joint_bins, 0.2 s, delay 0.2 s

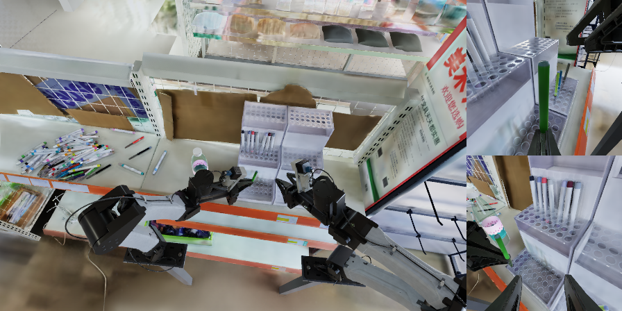R joints 49 43 33 -12 10 10, 221 -102 224, 74 57 -37, 58 -81 -10, 44. L joints -44 78 21 47 20 4, 229 5 160, 42 -89 -16, -91 -42 -1, 7. Camera -157 44 926, 54 3 -84, 9 -100 2

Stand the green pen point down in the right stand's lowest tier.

129 153 133 146 123 126 123 129 126 128 127 129 128 0
